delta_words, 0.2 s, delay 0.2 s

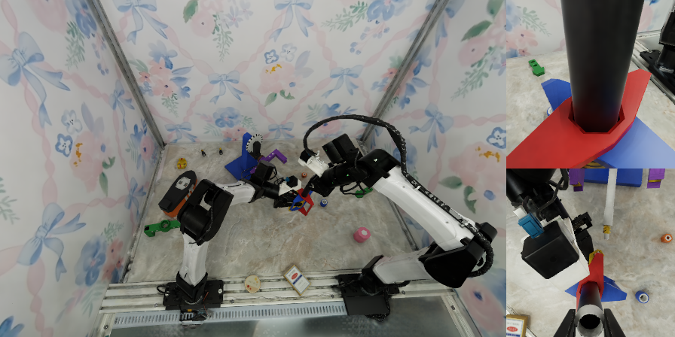R 205 599 404, -37 87 33, 69 1 73, 21. L 183 720 413, 94 30 -18, -19 0 -98, 29. Camera 859, 1 78 62, 100 -1 0

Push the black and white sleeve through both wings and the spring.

R left 2 down 32 away 1 tipnear 3 tipright 2 close 21 L right 2 up 10 near 2 cw 1 tipright 1 close 29
